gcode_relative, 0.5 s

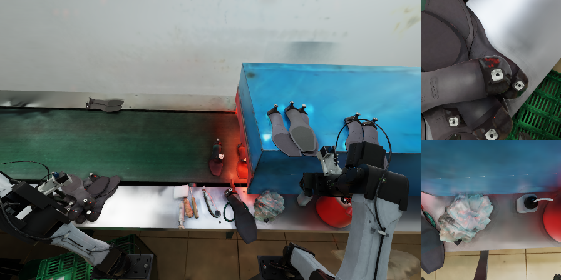R 187 -356 314, 47 -1 -88, -3 -100 0, 92. L 190 551 155, 27 -39 -88, -75 -66 6, 42. Camera -109 2 856, 67 -1 -75, 0 -100 2

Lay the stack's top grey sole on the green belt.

T2 G91 G1 X-1.0 Y-0.1 Z-1.5 A-0.4 B0.2 C0.1 S41.6
